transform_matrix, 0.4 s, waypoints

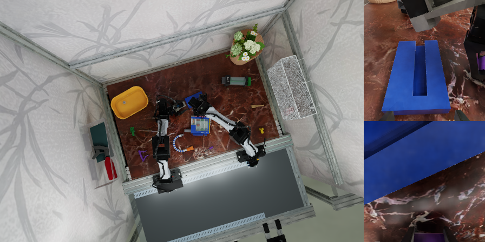R 377 -42 21, 1 0 -100, -29 -96 0, 28. L 451 49 38, 11 -92 -37, -99 -11 0, 58. Camera 285 116 1378, 5 -1 -100, -27 -96 0
right matrix: 0.957 -0.289 0.009 0.377 -0.289 -0.957 -0.001 -0.042 0.009 -0.001 -1.000 0.021; gripper: 0.028
left matrix: 0.039 -0.993 0.107 0.451 -0.365 -0.114 -0.924 0.049 0.930 -0.003 -0.367 0.038; gripper: 0.058

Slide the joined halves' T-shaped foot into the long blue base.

right matrix: 0.920 -0.216 0.327 0.373 -0.206 -0.976 -0.066 -0.034 0.334 -0.007 -0.943 0.068; gripper: 0.016
left matrix: 0.053 -0.990 0.129 0.457 -0.373 -0.139 -0.917 0.052 0.926 0.001 -0.377 0.031
